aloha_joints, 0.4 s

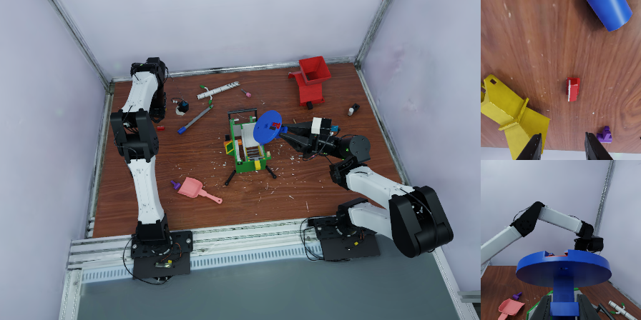R joints 15 60 16 71 -55 12, 213 -104 291, 29 93 24, 93 -34 17, 19. L joints -3 135 124 -76 -15 90, 470 327 78, 6 25 -97, -100 4 -5, 34. Camera -199 45 936, 46 -2 -89, -9 -100 -2
[-0.050, 2.362, 2.165, -1.327, -0.263, 1.565, 0.39, 0.259, 1.047, 0.277, 1.234, -0.963, 0.217, 0.22]

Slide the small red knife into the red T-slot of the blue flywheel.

[-0.056, 2.376, 2.138, -1.333, -0.269, 1.558, 0.38, 0.259, 1.047, 0.277, 1.234, -0.963, 0.217, 0.00]
